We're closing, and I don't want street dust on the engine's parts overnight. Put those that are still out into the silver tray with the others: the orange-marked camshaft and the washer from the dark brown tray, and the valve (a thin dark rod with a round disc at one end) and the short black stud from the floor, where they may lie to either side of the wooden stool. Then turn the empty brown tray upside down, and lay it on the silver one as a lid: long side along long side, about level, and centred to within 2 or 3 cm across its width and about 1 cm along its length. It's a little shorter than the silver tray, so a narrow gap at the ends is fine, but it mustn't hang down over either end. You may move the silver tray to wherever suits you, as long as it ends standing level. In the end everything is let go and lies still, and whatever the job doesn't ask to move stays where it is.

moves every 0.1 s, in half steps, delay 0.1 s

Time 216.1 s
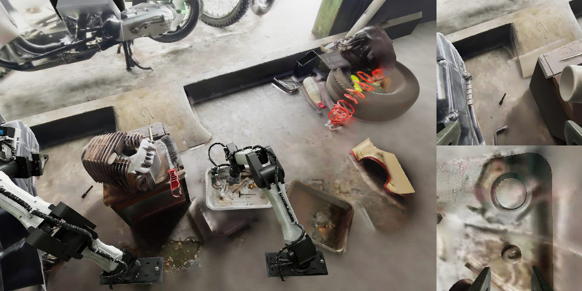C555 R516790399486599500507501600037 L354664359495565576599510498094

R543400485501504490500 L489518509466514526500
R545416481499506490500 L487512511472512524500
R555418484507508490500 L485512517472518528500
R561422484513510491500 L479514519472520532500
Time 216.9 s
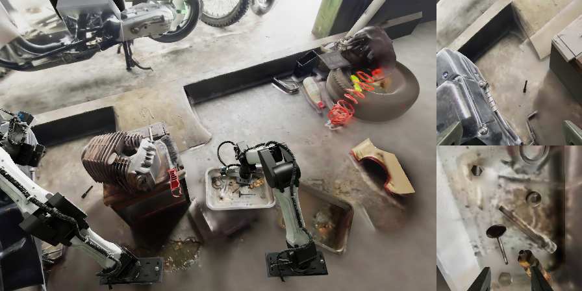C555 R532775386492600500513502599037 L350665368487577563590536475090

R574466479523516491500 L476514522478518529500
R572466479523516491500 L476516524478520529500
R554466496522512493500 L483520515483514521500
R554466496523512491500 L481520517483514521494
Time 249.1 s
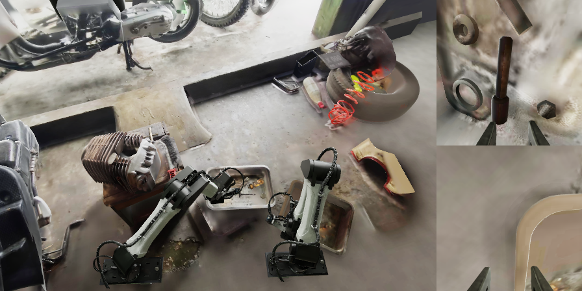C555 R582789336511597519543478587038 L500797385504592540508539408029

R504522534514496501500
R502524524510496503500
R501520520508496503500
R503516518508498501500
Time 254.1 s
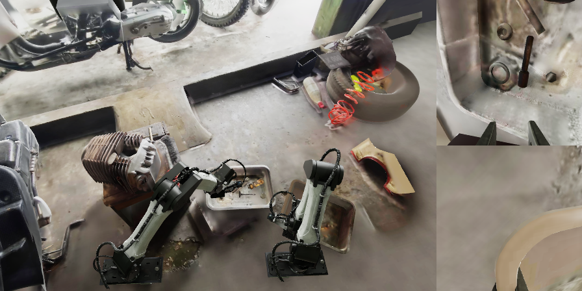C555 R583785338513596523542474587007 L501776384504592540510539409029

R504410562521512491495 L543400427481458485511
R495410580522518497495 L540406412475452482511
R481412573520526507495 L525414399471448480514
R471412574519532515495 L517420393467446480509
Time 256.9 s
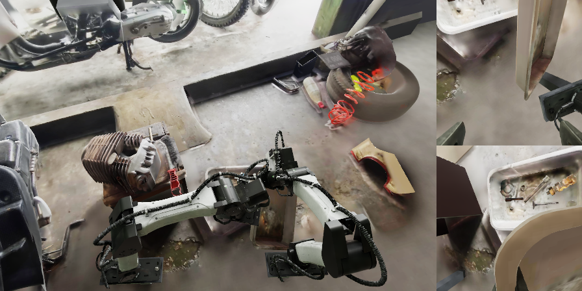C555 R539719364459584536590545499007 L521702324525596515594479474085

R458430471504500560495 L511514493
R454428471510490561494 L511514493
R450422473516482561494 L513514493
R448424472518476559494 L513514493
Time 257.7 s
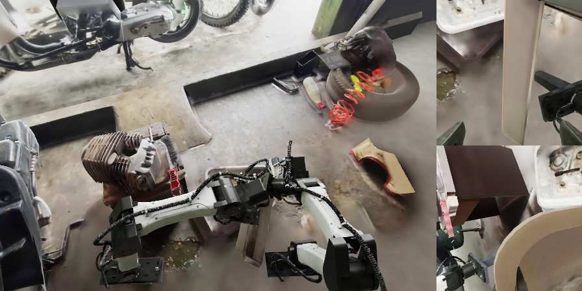C555 R532712353426562526564577495007 L521702324525596515595479475085

R468446492522480534494 L511514493
R470454494518482529494 L511514493
R476458498518486523494 L511512493
R480460503519488521495 L510512495
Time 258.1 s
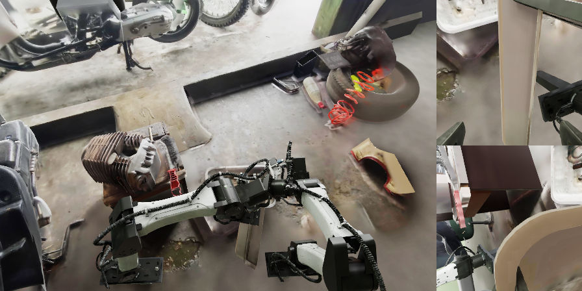C555 R529710351420556522557582498007 L521702324525596515595479475085

R485466507519492515494 L510512497
R491472511519494509495 L508512499
R493474514520496507494 L508512499
R497478516520498503494 L508512499
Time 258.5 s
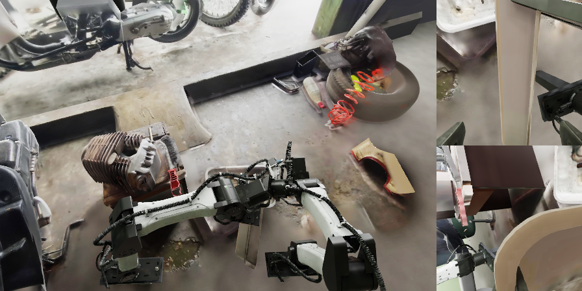C555 R529710351419555521556583500007 L521702324525596515595479476085

R501480518518500499494 L508512499
R503482520518500497494 L508512499
R501480518518500501494 L508512499
R497476516518498503494 L506512498
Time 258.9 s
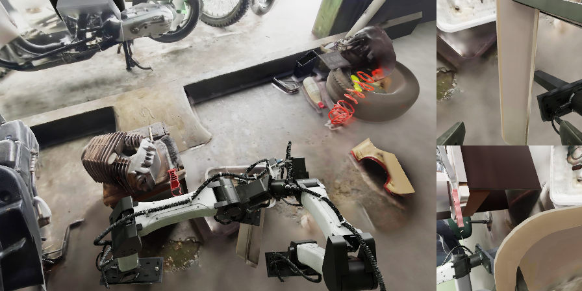C555 R530711351421557522558581500007 L522703324525596514595478476085

R495472514518498505495 L504506498
R495472514516498505494
R495472514516498507494
R493470514516498507494
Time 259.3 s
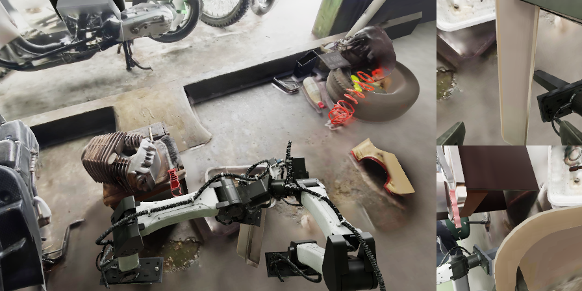C555 R530711352421558523559581501007 L522704323525596514595479476085

R493470514516498507494
R493470514516498507494
R493470514516498507494
R493470514516498507494
R493470514516498507494
R493470514516498507494
R493472514516498507495
R493474510514498507494
R496476506510498507494
R496482502508498505494
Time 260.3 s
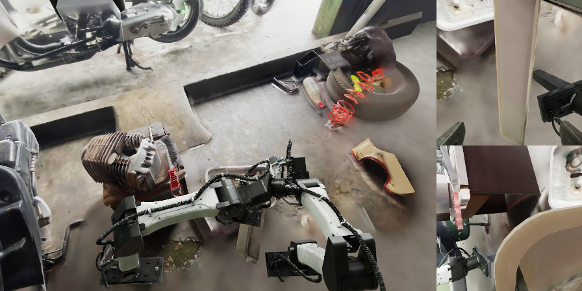C555 R530710353421556525559581504007 L522704323525596513595479476085

R496484502506498504494
R496484502506498504495
R496484502506498504494
R496484502504498504495
R496484502504498506495
R496484502504498504495
R496486502504498504495
R496486502504498504495
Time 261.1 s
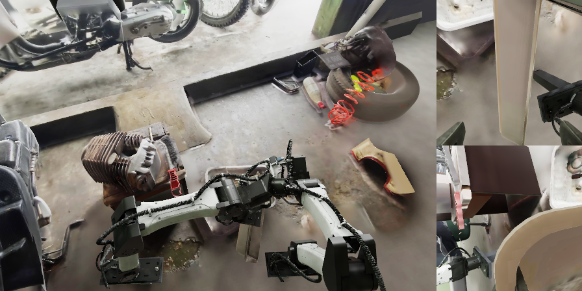C555 R530710353421556525558581505007 L522704323525596513595479476085

R496486502504498504495
R496486502504498504495
R496486502504498504495
R496486502504498504495
R496486502
R498488504
R498492504
R500494504
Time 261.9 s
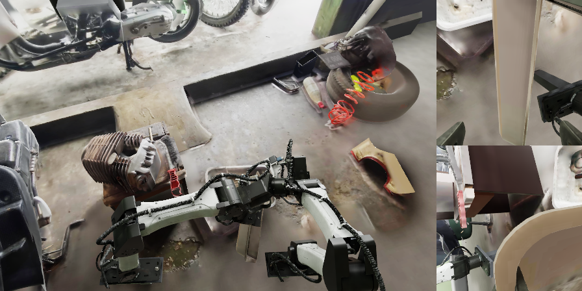C555 R529709353420554525557582506007 L522704323525596513595479476085

R500494504
R500494504
R500494504
R500494504
R500494504
R500494504
R500496504
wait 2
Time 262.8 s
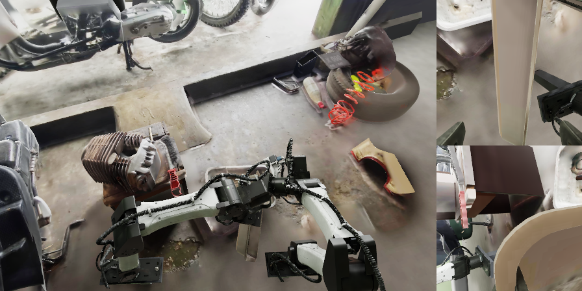C555 R529708353420554525557582506007 L522704323525596513595479476085

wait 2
L502528506500500504500
L503550508500500506500
L503562510497500508500
L499564514497500508500
L497554518
L497544518
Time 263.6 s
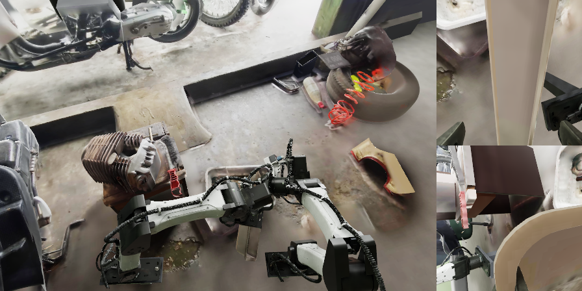C555 R529708353420554525557582507007 L524711324522597513595481476085

L495534520502500502500
L495530516
L497530510502502500500
L496526506
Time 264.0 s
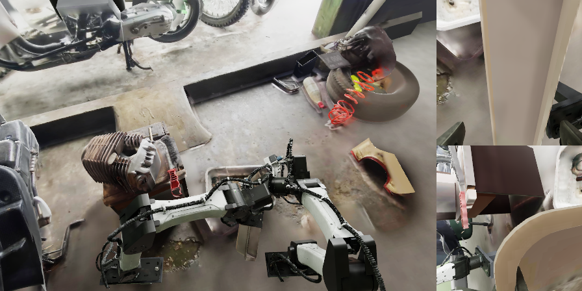C555 R529708353420554525557582507007 L525715325523596513595480477085

L496524504
L500518502500504500500
L500512500502504498500
L500508498
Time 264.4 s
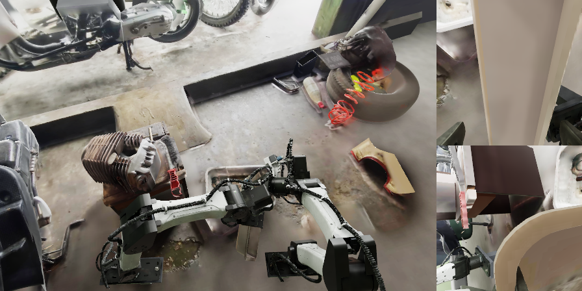C555 R529708353420554525557582507007 L527716326525596513595478477085

L496508498
L494506500
L494506500
L494506500
L492506499
L492506499
L492506499
L492506499
L492506499
L494506500
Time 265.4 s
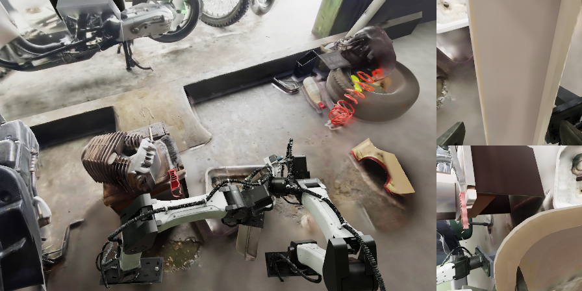C555 R529708353420554525557582507007 L527717326525596513595478477085

L496502500
hold
hold
hold
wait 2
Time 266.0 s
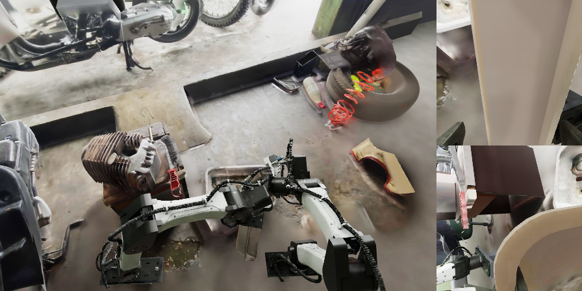C555 R529708353420554525557582507007 L526717326525596513595479476085

hold
hold
L500496502
hold
L500496502500500498460
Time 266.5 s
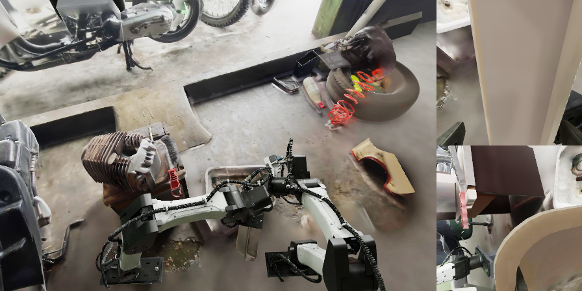C555 R529708353420554525557582507007 L526717326525596513595479476085

L500496502500500498460
L500496502500500498460
L500494502500498498460
L502492502500498498460
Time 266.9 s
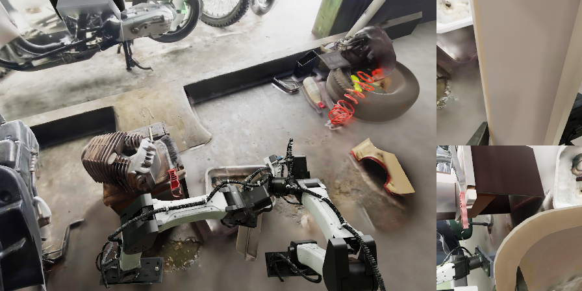C555 R529708353420554525557582507007 L526718326524596513595480475041

L502494500500498498460
L502494500500498498460
L502494500
L502494500
L502494500
L502494500
L502494500
L502494500
L502494500
L502494500
L502494500
L502494502
L502494502
L502494500
L502494500
R500500500500500500523 L502494500
R500500500500500500523 L502494500
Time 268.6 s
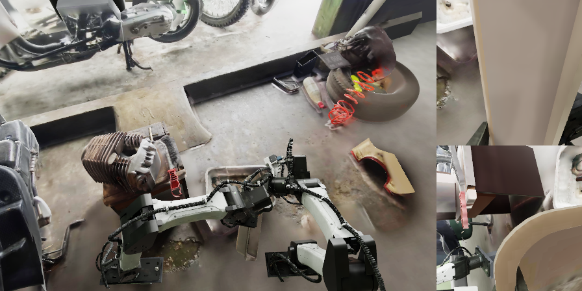C555 R529708353419554525557582507009 L526718326524596513595479475041

R500502500500500500517 L502494502
R504512498 L502494502
R506514496498502494500 L502494502
R506516496498504494500 L502494502
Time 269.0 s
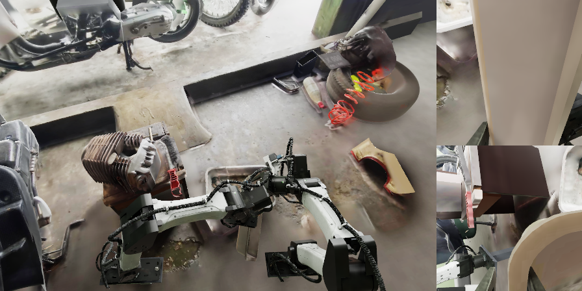C555 R528706354418551525554584508028 L526718326524596513595479476041

R511512493496502496500 L502494502
R513510489 L502494502
R527506486496500496511 L502494502
R539504481494500494511 L502494502
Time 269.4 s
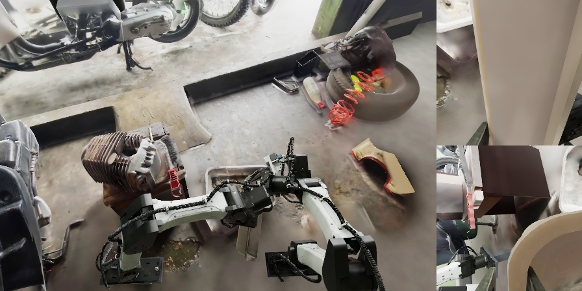C555 R530705354417550526553584507033 L526718326524596513595479476041

R554494476496500494511 L502494502
R560492466494498494506 L502494502
R564484468497500490505 L502494502
R562480474501500488500 L502494502
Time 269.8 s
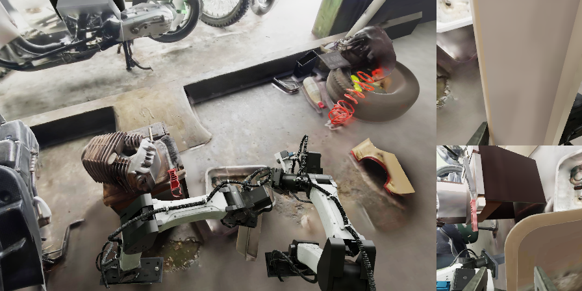C555 R538701356419550531554584507044 L526718326524596513595479476041

R563476490507506480500 L502494502
R564476502514512475500 L502494502
R567474513516518471500 L502494502
R575472521518524467500 L502494500
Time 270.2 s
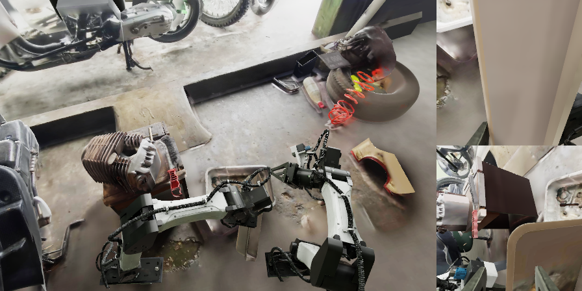C555 R549692359424550542559580512045 L526718326524596513595479476041

R583466524520528463500 L502494500
R588462526521532459500 L502494502
R587462522521532459500 L502494502
R585462522521532459500 L502494502
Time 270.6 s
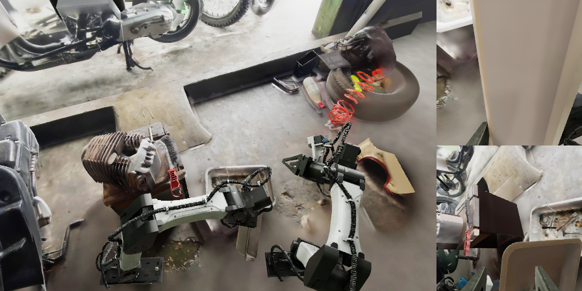C555 R560682364437550560570570514045 L526718326524596513595479476041

R569478515514526467500 L502494500
R555490512508522472500 L502494500
R538506505501514478500 L502494502
R528512502499510482500 L502494502
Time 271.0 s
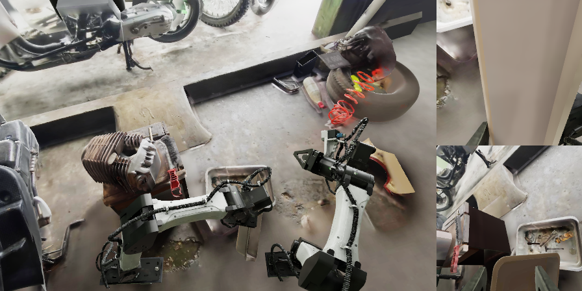C555 R568675367449549570577562513045 L526718326524596513595479476041

R520520499495508484500 L502494502
R516528499493506485500 L502494500
R514530499493504487500 L502494500
R514530499493504487500 L502494500
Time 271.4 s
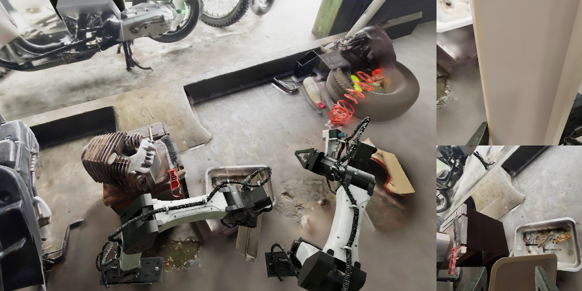C555 R569675367450550571578561512045 L526718326524596513595479476041

R514530499493504487500 L502494502
R514530499493504487500 L502494502
R514530499493504487500 L502494502
R514530499493504487500 L502494500
R512528499493504489500 L502494500
R508526499492504493500 L502494502
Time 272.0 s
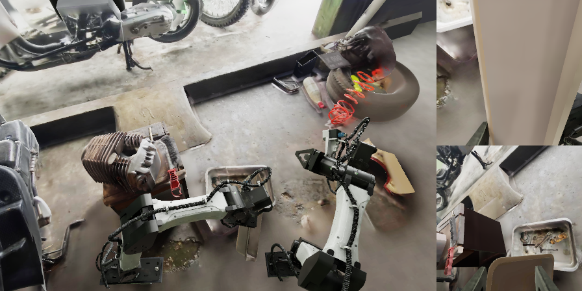C555 R570675367452551571580559512045 L526718326524596513595479476041

R506522498492502497500 L502494502
R504522498492502499500 L502494502
R502520498494502500500 L502494500
R500518496494502500500 L502494500
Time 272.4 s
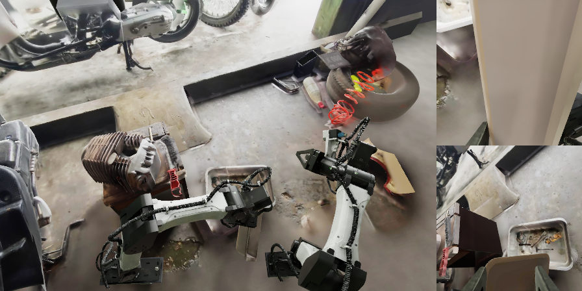C555 R571676367454553571581557511045 L526718326524596513595479476041

R500518496494502502500 L502496500
R502516496494502502500 L502496502
R502516496494502502500 L502496502
R500516496494502502500 L502496502
R498516496494500502500 L502496500
R498516496494502502500 L502496500
R500516496494502502500 L502496500
R500516496494502502500 L502496502
R500516496494502502500 L502496502
R500516496494502502500 L491496507502502504490
R500516496494502502500 L481498511503504510490
R500516496494502502500 L473500516505508518490
R500516496494502502500 L464506522508514525490
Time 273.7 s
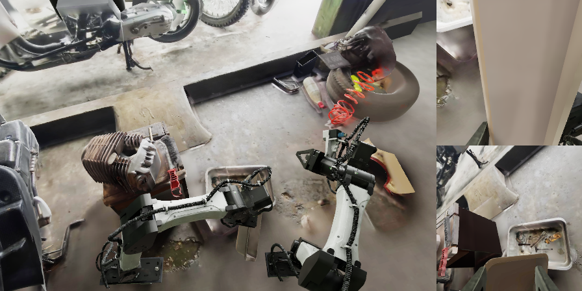C555 R571676367454553571582557510045 L525717325523596513595480475041

R500516496494502502500 L456504525510520531490
R500516496494502502500 L448506529512526537490
R500512496 L442504530513534545490
R500506498 L438506530515540549490
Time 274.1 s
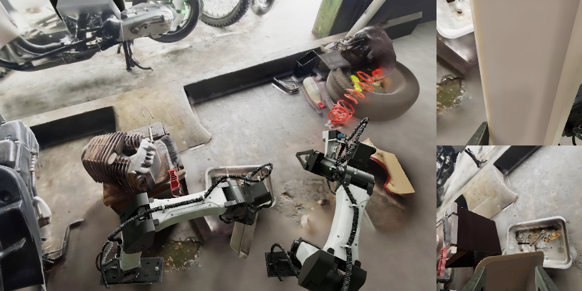C555 R571678367454554571582557509045 L522712327518597514593488467041

L438514532514544553490
L436522534514546557490
L439526540516546557490
L445528544518546557490
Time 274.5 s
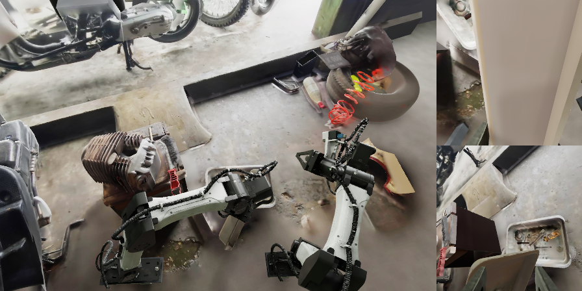C555 R571678367455554571582557509045 L517708331508598519586503449041

L453528549520546555490
L460530555522546554490
L474534564527544550490
L487536573531544546490
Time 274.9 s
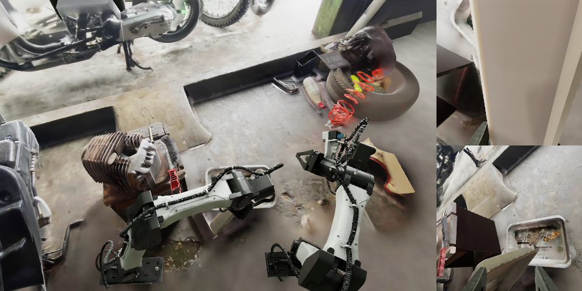C555 R571678367455554571582557509045 L515708336498596527571520433041

L493542580535542546490
L495548582537540547490
L498560586539538547490
L498572586541538549490
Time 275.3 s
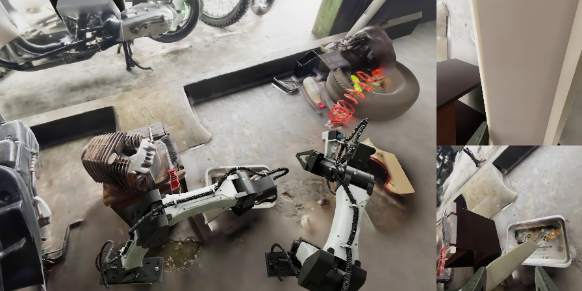C555 R571678367455554571582557508045 L515711343491591539552538424041

L504578590543534549490
L506582593547532549490
L510582595551528546490
L514578597555526542490
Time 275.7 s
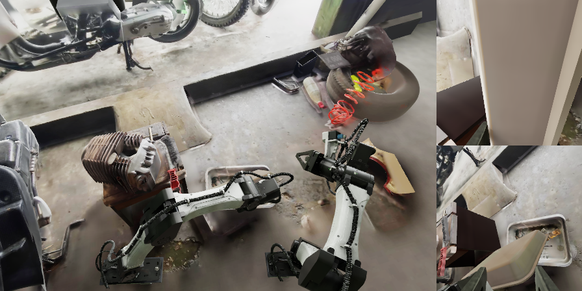C555 R571678367455555570581558508045 L519719354487581557529558424041

L514578595559520540490
L516578595562516536490
L510580587564510534490
L503578580566506530490
